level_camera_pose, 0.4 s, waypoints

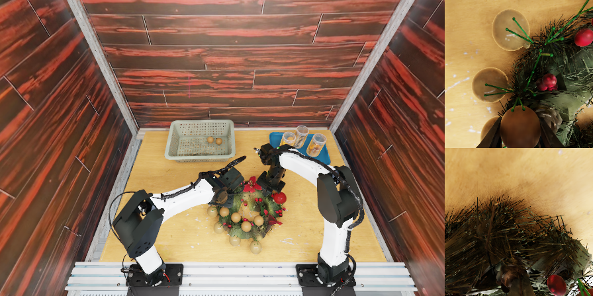R 182 825 421, -15 97 -18, 79 1 -61, 0. L -12 805 386, 4 95 32, 99 1 -16, 37. Camera 892, -1 77 64, 100 1 0
R545706355485597482579501439000 L497701347504595532599501484037

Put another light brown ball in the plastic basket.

R546714356488597482579499439001 L495685350505595532599501483032
